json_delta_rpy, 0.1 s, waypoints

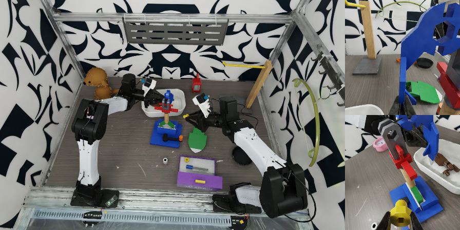R 300 -93 225, 35 84 -41, 83 -48 -28, 21. L 421 21 200, -14 -99 -3, -99 14 -1, 5. Camera -169 -36 925, 56 2 -82, 4 -100 0

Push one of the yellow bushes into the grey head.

{"right": {"position": {"x": 18.9, "y": 18.4, "z": 37.2}, "rotation": {"roll": 9.6, "pitch": -17.2, "yaw": 11.1}, "grip": 0.00}, "left": {"position": {"x": 0.7, "y": -0.1, "z": 0.1}, "rotation": {"roll": -0.3, "pitch": 0.7, "yaw": -0.5}, "grip": 0.00}}
